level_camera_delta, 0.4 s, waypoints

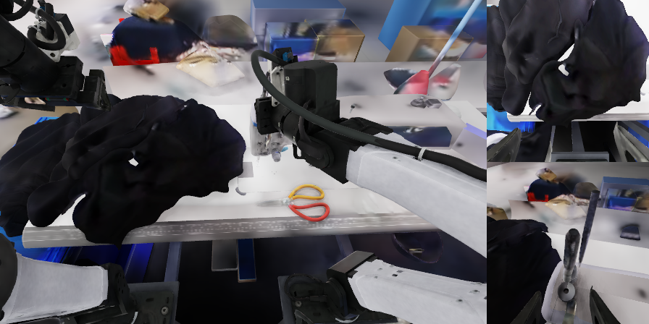R 59 310 430, -25 36 90, 96 0 27, 44. L -288 255 343, -3 89 45, 100 1 4, 92. Camera 565, 1 76 65, 100 -2 0

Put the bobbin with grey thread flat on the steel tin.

R495519517495500499501 L500500500
